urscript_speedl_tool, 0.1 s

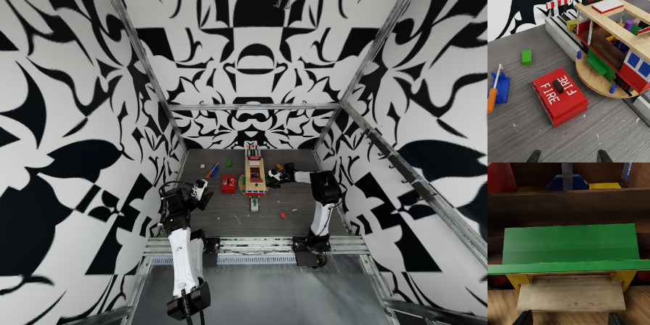R 163 830 488, -93 37 0, 1 1 100, 50. L -180 663 326, 48 46 75, 84 0 -54, 36. Camera 904, 1 78 62, 100 -1 0

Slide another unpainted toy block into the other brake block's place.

speedl(in_tool([0.011, 0.005, 0.017, 0.00, 0.00, 0.00]), a=5) # right
rq_move(115) # right
speedl(in_tool([0.000, 0.000, 0.000, 0.00, 0.00, 0.00]), a=5) # left
rq_move(152) # left
